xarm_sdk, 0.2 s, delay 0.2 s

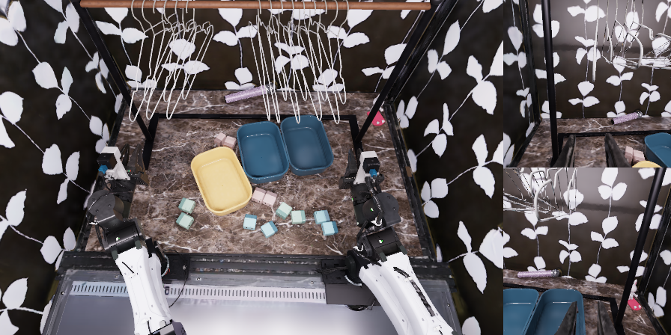R 256 -260 293, 99 8 13, 7 -99 9, 19. L 242 332 317, 99 -5 15, -5 -100 3, 27. Camera -170 9 961, 49 1 -87, 3 -100 0
right.set_servo_cartesian([256.5, -259.7, 293.3, 35.7, -81.1, 148.5])
right.set_gripper_position(174)
left.set_servo_cartesian([241.7, 332.2, 317.4, 10.2, -81.0, 166.9])
left.set_gripper_position(247)

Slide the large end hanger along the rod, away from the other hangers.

right.set_servo_cartesian([229.9, -236.5, 388.5, 0.2, -73.2, 190.2])
right.set_gripper_position(175)
left.set_servo_cartesian([224.3, 328.2, 379.3, 0.3, -74.7, 174.3])
left.set_gripper_position(234)
